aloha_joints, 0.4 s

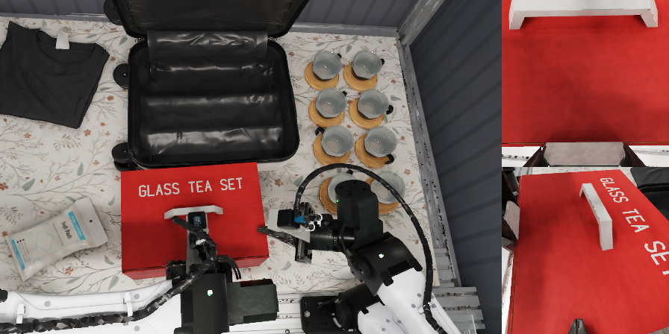R joints 20 44 23 -25 -50 -40, 152 -114 150, 17 88 -44, 98 -17 4, 0. L joints -87 97 81 -75 -25 -91, 89 9 152, 43 4 -90, 7 -100 -1, 54. Camera 1 7 886, 35 -13 -93, -4 -99 12
[-1.515, 1.698, 1.409, -1.301, -0.442, -1.584, 0.58, 0.349, 0.760, 0.402, -0.430, -0.880, -0.697, 0.00]

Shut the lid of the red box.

[-1.282, 1.716, 1.483, -1.337, -0.074, -1.339, 0.14, 0.350, 0.759, 0.397, -0.464, -0.873, -0.700, 0.00]
